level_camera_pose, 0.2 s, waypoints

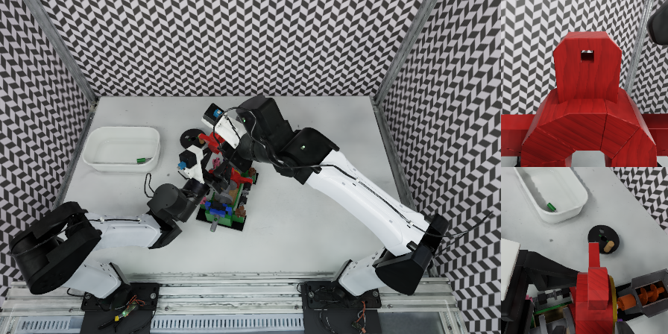R -52 554 404, -59 61 53, 52 -22 83, 27. L -72 639 427, 54 -20 82, 80 -17 -57, 64. Camera 880, 1 85 52, 100 -1 0
R487638351441561553552478583027 L482660357554480582580483443064

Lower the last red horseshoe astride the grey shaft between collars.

R484641354440560554553478582027 L482660357554480582580483443023
